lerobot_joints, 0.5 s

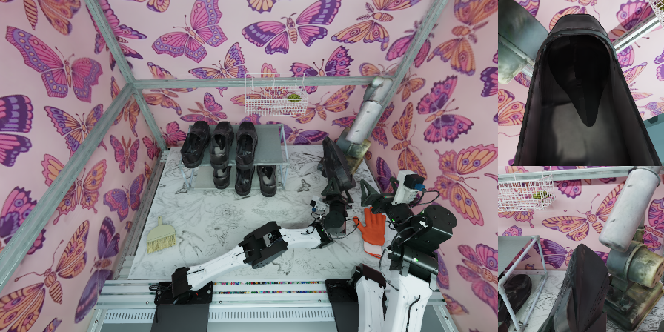R joints -30 25 41 -18 -35 0, 233 -326 351, 99 10 -4, 10 -99 -3, 92. L joints -73 161 128 58 -57 -116, 334 -281 195, 95 -21 22, 1 75 66, 69. Camera -127 65 868, 64 0 -77, -1 -100 -1
{"right_j1.pos": -29.9, "right_j2.pos": 25.0, "right_j3.pos": 40.7, "right_j4.pos": -18.1, "right_j5.pos": -35.2, "right_j6.pos": 0.2, "right_grip.pos": 100, "left_j1.pos": -72.5, "left_j2.pos": 161.3, "left_j3.pos": 127.9, "left_j4.pos": 58.4, "left_j5.pos": -57.5, "left_j6.pos": -115.6, "left_grip.pos": 75}

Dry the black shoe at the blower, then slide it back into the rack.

{"right_j1.pos": -29.9, "right_j2.pos": 25.0, "right_j3.pos": 40.7, "right_j4.pos": -18.1, "right_j5.pos": -35.2, "right_j6.pos": 0.2, "right_grip.pos": 100, "left_j1.pos": -72.5, "left_j2.pos": 161.2, "left_j3.pos": 127.9, "left_j4.pos": 57.6, "left_j5.pos": -55.8, "left_j6.pos": -115.6, "left_grip.pos": 30}
